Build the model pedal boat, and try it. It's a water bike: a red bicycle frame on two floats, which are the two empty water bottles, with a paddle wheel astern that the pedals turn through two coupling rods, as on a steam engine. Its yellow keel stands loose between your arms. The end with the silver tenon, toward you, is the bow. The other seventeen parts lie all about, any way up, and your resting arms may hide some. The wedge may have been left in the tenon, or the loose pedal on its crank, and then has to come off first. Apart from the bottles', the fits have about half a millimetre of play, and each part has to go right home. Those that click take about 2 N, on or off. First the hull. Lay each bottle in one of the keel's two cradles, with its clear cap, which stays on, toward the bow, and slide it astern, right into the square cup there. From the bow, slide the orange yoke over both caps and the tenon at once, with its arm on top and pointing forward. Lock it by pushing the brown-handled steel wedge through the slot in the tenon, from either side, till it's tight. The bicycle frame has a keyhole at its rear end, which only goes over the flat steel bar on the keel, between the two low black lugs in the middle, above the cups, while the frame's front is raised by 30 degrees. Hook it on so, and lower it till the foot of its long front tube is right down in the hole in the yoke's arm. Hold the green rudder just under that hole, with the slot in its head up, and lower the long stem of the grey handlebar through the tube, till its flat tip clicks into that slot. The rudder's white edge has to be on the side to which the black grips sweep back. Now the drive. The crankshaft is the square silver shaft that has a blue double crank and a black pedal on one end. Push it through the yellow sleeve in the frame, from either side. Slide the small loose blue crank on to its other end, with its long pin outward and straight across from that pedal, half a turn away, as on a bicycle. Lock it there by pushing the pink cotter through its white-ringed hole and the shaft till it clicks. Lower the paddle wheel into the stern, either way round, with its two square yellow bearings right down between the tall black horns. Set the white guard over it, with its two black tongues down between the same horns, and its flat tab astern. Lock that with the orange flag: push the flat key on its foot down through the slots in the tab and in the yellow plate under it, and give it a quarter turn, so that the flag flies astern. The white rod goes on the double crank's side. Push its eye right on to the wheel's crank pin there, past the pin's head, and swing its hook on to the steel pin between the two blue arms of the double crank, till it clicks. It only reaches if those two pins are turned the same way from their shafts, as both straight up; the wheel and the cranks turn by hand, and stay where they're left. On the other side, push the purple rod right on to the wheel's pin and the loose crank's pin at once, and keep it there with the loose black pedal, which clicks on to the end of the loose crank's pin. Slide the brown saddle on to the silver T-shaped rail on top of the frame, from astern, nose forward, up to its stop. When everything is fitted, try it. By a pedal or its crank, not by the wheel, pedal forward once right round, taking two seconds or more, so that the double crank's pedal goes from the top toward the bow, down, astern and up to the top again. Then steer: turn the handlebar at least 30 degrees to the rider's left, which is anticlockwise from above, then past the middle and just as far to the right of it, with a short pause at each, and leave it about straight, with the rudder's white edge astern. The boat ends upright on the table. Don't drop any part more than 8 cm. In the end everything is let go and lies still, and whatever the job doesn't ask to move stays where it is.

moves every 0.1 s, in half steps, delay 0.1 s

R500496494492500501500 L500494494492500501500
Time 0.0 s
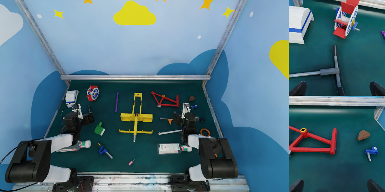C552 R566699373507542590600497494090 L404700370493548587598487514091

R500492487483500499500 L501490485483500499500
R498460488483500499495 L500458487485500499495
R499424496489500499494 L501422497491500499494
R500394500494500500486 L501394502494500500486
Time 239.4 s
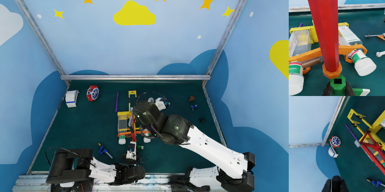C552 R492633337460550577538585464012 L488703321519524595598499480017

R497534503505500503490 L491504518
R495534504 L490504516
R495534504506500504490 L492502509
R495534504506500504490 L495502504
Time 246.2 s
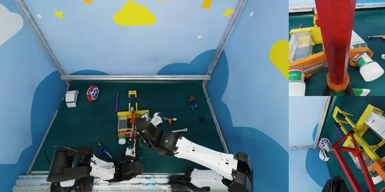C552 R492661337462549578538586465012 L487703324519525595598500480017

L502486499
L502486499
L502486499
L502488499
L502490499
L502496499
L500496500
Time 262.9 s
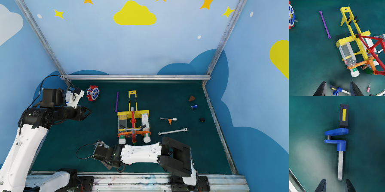C552 R452709306464589528562501579027 L430651345540574554591472470034

R486500528509510510500
R487496525509510510500
R489492525509510510500
R490488522509510510500
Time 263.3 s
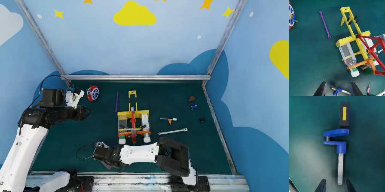C552 R451712306464589528562501579027 L430651345540574554591472470034

R490486522509510510500
R490486522509510510500
R492488521509508508500
R497490518506508506500
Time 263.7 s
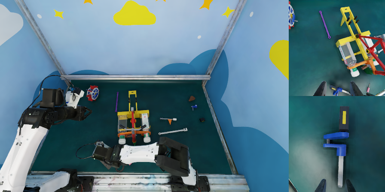C552 R450711307462588529562501578027 L430651345540574554591472470034

R499492511506506504500
R500494506
R498492501
R497492499
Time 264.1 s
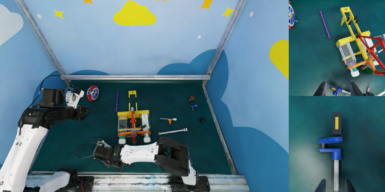C552 R450711309462586533565499576027 L430651345540574554591472470034

R499492498
R499492498
R499494498
R499494498
R499494498
R499494498
R500494500
R500494500
hold
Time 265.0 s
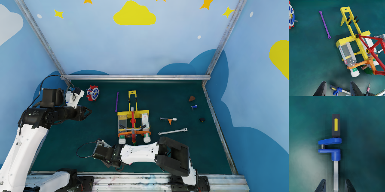C552 R450710309462586533565500576027 L430651345540574554591472470034

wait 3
R493512504
R488522508498498501500
R486524509
R484532509
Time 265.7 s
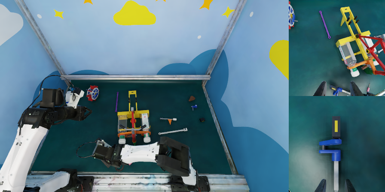C552 R450710310461586534565500576027 L430651345540574554591472470034

R485540507
R485546505
R487544504
R487542504
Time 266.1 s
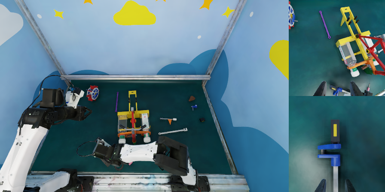C552 R449712311460585534565501576027 L430651345540574554591472470034

R487540506
R489538506
R490536503
R492532501
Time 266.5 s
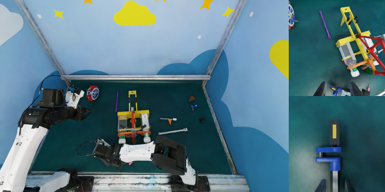C552 R448714312460585534565501576027 L430651345540574554591472470034

R493530498
R496530499496498495500
R496530499496498495500
R496524499
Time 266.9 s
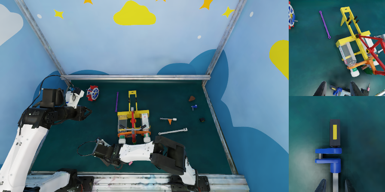C552 R448716312460586533565501576027 L430651345540574554591472470034

R494508500
R492498501
R494498502
R496498501
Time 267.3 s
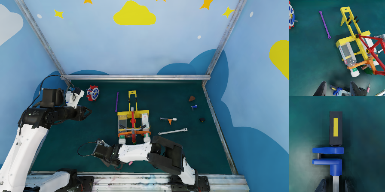C552 R447718312461586532565501576027 L430651345540574554591472470034

hold
hold
hold
R500498500500500500473
R500498500500500500473
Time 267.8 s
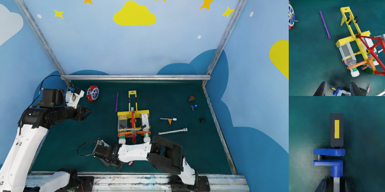C552 R447718312461586532565501576018 L430651345540574554591472470034

R500498500500500500490
R500498500502500499493
R500498500502500499493
R500500500502500499493
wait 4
R499482504513498500494 L516494497494498487500
R496466508523494499494 L533488491487496473500
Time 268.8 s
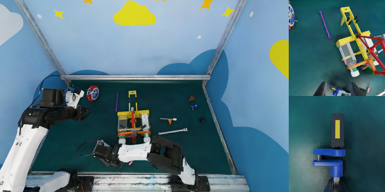C552 R447718312461586532565501576008 L430651345540574554591472470034

R497448505532488500494 L548480486479494461500
R496430501537484505494 L560472485474494452500
R500408500542480507494 L563466481469494449500
R509394501547480510494 L565460479466496448500
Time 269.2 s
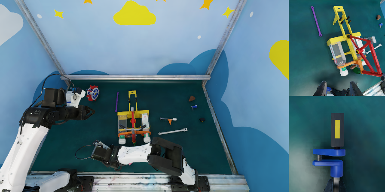C552 R447714313461583541559489580008 L436649343550571550587457475034

R518388503551480509494 L563456475462496449500
R523390501555482507494 L562456471461496450500
R529392499556484505494 L561456468459496450500
R533392498556486505494 L558458466455498452500
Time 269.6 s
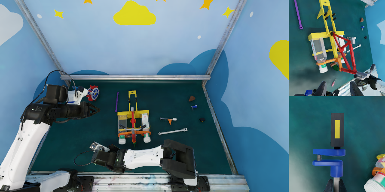C552 R449701312454571553550471582008 L444644341564565541575436485034

R537390496554486505494 L556456465453498452500
R541390497552486506494 L554454466454500454500
R534412500542490505494 L541464470461500464500
R537414498540488506494 L539462471462502466500
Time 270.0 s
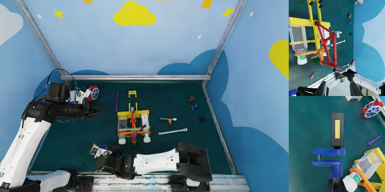C552 R454687311448557564542452577008 L451640337575558531561421500034

R542414495539486504494 L537460471460502467500
R542424493535488503494 L533464472465504471500
R544414492534484508494 L534462470464504472500
R547414491536482507494 L534460468459504471500
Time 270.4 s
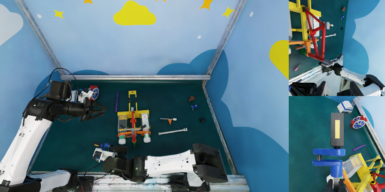C552 R459677310443546568536439571008 L456636334582552523551415512034

R549430490531482505494 L531462471462504474500
R549424484532476507494 L532458469457506472500
R550424479534470508494 L534456464452506469500
R540444481528474508494 L527462468458506476500
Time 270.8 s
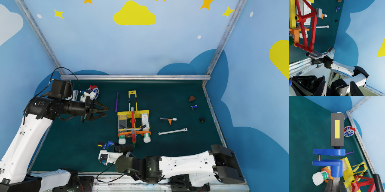C552 R467666309437535569529428563008 L460632331588546515541412525034

R539440479530472509494 L527458466456508474500
R541438478535468510494 L529452465451508472500
R552434479542468512494 L534448468449510472500
R553422481545470517494 L534444474451510472500
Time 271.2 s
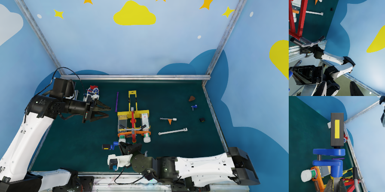C552 R475659307428525565521419555008 L464627327592538505533414540034

R545418490549476522494 L536460482466506480500
R542420495554482523494 L537480484477504487500
R539416502554492524494 L527492485485504492500
R536408507555500526494 L513494487488504495500
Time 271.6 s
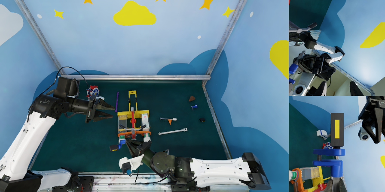C552 R483649307421506561522409537008 L469623325595531498528419551034

R531400519552510531494 L503492495491502497500
R533400529548516533494 L500494494492502496500
R530406541543526534494 L501494491492504496500
R529414543538528532494 L501494491492504496500
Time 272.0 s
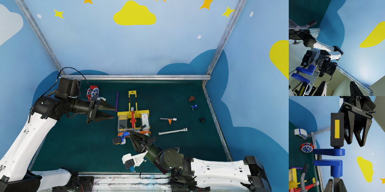C552 R487638312426484566531406512008 L470623324595531497528419552034

R525432532528522529494 L501494491492504496500
R529438531523522526494 L501494491492504496500
R530438528521520527494 L501494491492504496500
R526444527519520525494 L499494492492504496500
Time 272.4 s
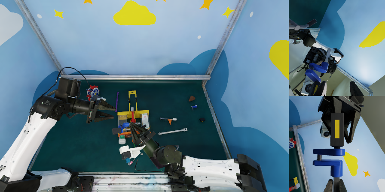C552 R487633319436472572536407496008 L470623324595530497527419552034

R523448520516516524494 L500496494495502497500
R523448513516512524494 L499498496
R523448512514510523494
R521454512513508521494
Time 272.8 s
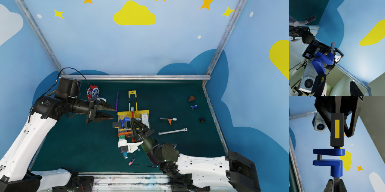C552 R488631324444467576537408487008 L470622323596529495527420554034

R518458511512508517494
R516462510512506517494
R514466510511506515494
R513470506509504514494
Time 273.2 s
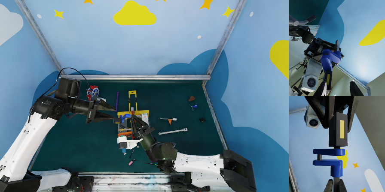C552 R489629327449462577539410482008 L470622323596529495527420554034

R511476503506502511494
R510480497505500509494
R510482497505500509494
R510482497505500509494
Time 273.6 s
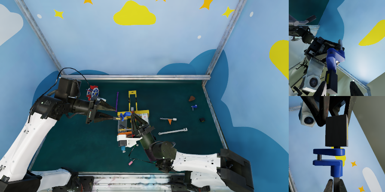C552 R489628328451460578540411480008 L470622323596529495527420554034

R510482497505500509494
R510482497502498508494
R507484496502498508494
R505488496502498506494
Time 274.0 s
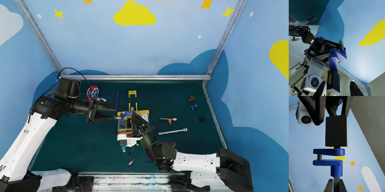C552 R489628328452459578541412478008 L470622323596529495527420554034

R504488494502498506494
R503490495
R501492496
R501494497
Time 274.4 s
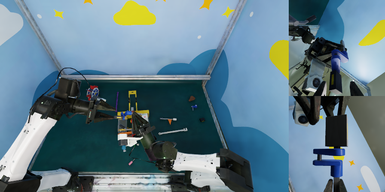C552 R490627328453457577543412478008 L470622323596529495527420554034

hold
hold
R497502497
R496504499
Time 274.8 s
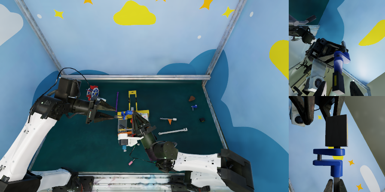C552 R490626328453457577544413478008 L470622323596529495527420554034

R497504499
R498504501
R498504501
R498504501
R498504501
R498504501
L512500505
R498504501 L523500507501502502500
L523500507
L525504511
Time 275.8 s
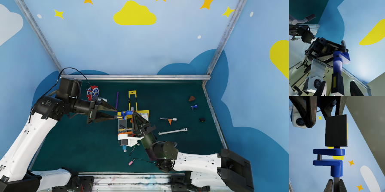C552 R490626327453456577544413478008 L472622323596529493528421554034

L525506511
L522506510
L520510508
L517514507
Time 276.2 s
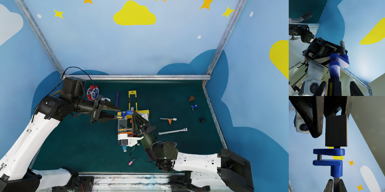C552 R490626327453456577544413478008 L475622323596529492528420553034

L516516503
L517514501500498500500
L516512499
L513508500502500499500
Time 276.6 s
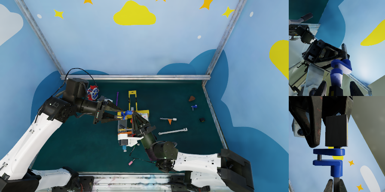C552 R490626327453456577544413478008 L477624323595529492529421554034

L507506502
L504504505
L503504503
L503506503
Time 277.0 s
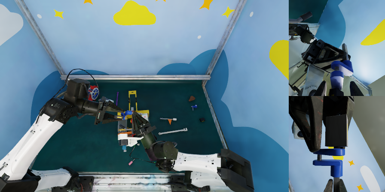C552 R490626327453457577544413478008 L478624322595529492529421554034

L503506503
L501506504
L501504502
hold
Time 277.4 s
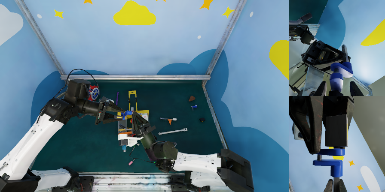C552 R490626327453457577544413478008 L479625323595529492528421554034

hold
hold
hold
hold
L499500498500500500474
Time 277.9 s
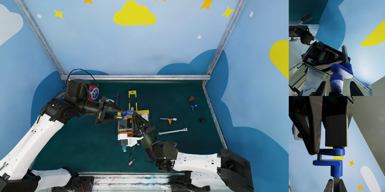C552 R490626327453457577544413478008 L479625323595529492528421554034

L499500498500500500474
L500500500500500500487
L500500500500500500493
L500498500498500501493
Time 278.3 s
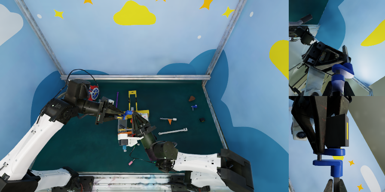C552 R490626328453456577545413478008 L479625323595529493528420553016

L500500500498500501493
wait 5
R499502498
R500500500500500500516
R503500501500502500516
R505502496500502500513
R510502491
R512502492 L501496502
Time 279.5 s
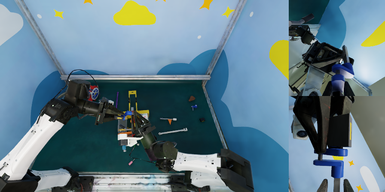C552 R490626328453457577542412477022 L478625322595530492529422555016

R513504487498500507500 L503494501
R517502486499500509500 L501496502
R519500481499498511500
R520500483499498509500
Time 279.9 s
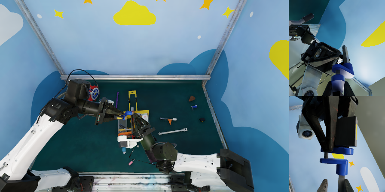C552 R490628326452458577541411477022 L478625322595530492529422555016

R519496487499500509500 L501496502
R516492493499500511500 L501496502
R515492495499500511500
R515492495499500511500
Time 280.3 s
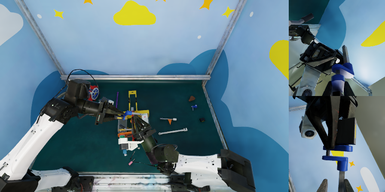C552 R490629325451458577540411478022 L479625323595530492529421555016

R515492495499500511500
R513490496499500511500
R512488498499500509500
R508492499498500507500
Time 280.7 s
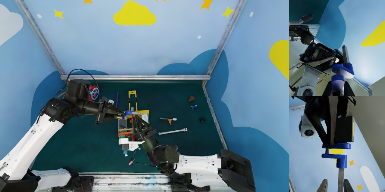C552 R491628324452457577542412478022 L479625323595529493529421554016

R504496499
hold
hold
hold
